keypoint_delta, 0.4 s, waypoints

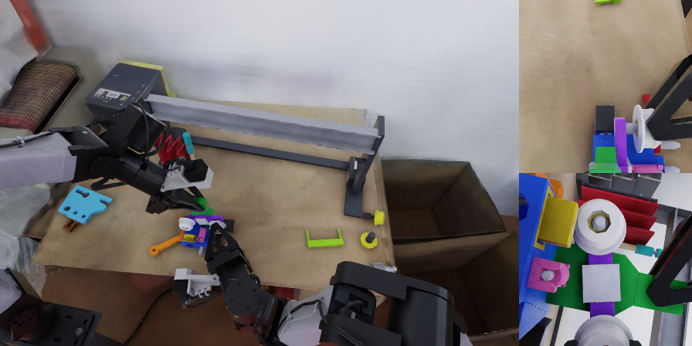R -85 604 282, -38 5 92, -22 -98 -4, 29. L -123 565 328, 71 70 -8, -13 2 -99, 14. Camera 673, 0 81 58, 100 0 0

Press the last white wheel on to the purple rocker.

R515495531522483508528508510 L493516493485514506481517479
